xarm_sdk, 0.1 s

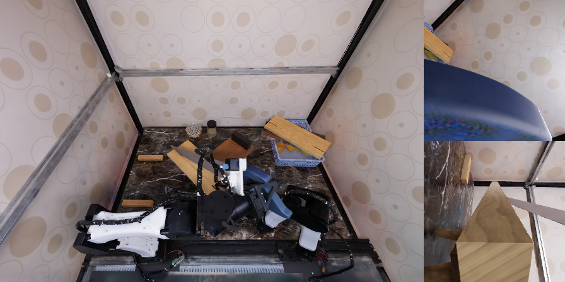R 236 48 139, 63 77 1, -1 0 100, 19. L 90 -77 451, 52 -85 -5, -50 -35 79, 28. Camera -121 74 891, 65 0 -76, -1 -100 -1
right.set_servo_cartesian([236.0, 48.4, 139.2, 89.6, 0.5, 140.6])
right.set_gripper_position(169)
left.set_servo_cartesian([90.4, -77.1, 451.3, 93.5, -37.6, 29.1])
left.set_gripper_position(254)

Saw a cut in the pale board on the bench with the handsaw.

right.set_servo_cartesian([235.3, 47.4, 136.3, 90.1, 0.7, 140.7])
right.set_gripper_position(0)
left.set_servo_cartesian([117.9, -46.0, 432.4, 90.8, -35.4, 26.4])
left.set_gripper_position(0)
